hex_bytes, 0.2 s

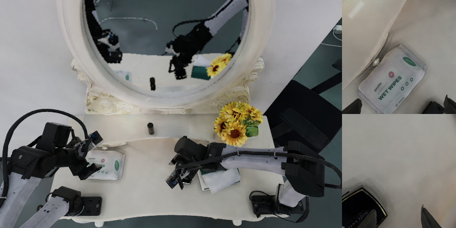R 31 860 228, -51 86 3, -66 -41 64, 50. L -274 744 234, 37 88 29, 62 0 -79, 92. Camera 928, 1 87 49, 100 -1 0

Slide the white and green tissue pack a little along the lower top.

82270980399F78863475A8B78E59C46DE8B18E6000
